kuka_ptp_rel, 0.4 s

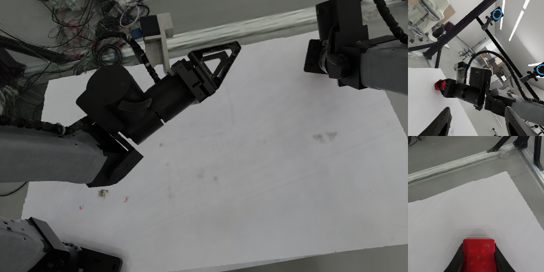R joints 26 132 91 -8 18 19, 540 -106 32, 70 0 -71, 0 -100 0, 31. L joints -29 92 27 69 10 -56, 358 77 214, 77 -64 8, -41 -40 82, 63. Camera 57 -4 562, 40 21 -89, 24 -96 -12

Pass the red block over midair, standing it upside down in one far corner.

R: PTP_REL {A1 0.12, A2 0.00, A3 -0.28, A4 0.26, A5 0.17, A6 -0.01}
R: GRIP(63.8)
L: GRIP(63.7)
